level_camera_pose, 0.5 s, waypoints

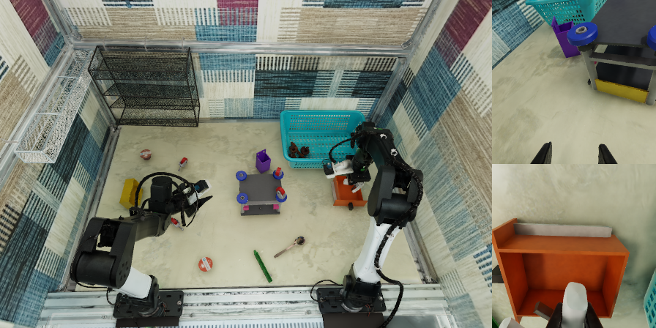R 393 908 563, 0 100 -1, 0 1 100, 17. L -124 886 497, 70 43 58, 50 29 -82, 36. Camera 982, 1 82 57, 100 -1 0
R598727391500600499500501600017 L469721374570543558550529418036

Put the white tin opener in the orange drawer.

R598727391500600498500502600000 L460720369539559570589495455036
